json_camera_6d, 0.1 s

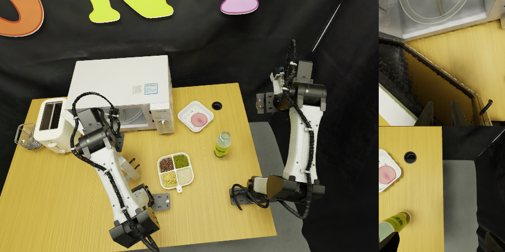R 301 -80 759, 0 -1 100, 100 -6 0, 94. L -293 54 780, -19 5 98, 97 18 18, 21. Camera 954, -2 -47 -88
{"right": {"position": [0.301, -0.080, 0.759], "rotation": [-0.059, -0.998, -0.011, 0.998, -0.059, 0.000], "gripper": 0.094}, "left": {"position": [-0.293, 0.054, 0.780], "rotation": [0.163, -0.983, 0.083, 0.968, 0.175, 0.180], "gripper": 0.021}}

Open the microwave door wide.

{"right": {"position": [0.301, -0.080, 0.759], "rotation": [-0.059, -0.998, -0.011, 0.998, -0.059, 0.000], "gripper": 0.094}, "left": {"position": [-0.309, 0.091, 0.775], "rotation": [0.161, -0.977, 0.139, 0.971, 0.182, 0.152], "gripper": 0.020}}
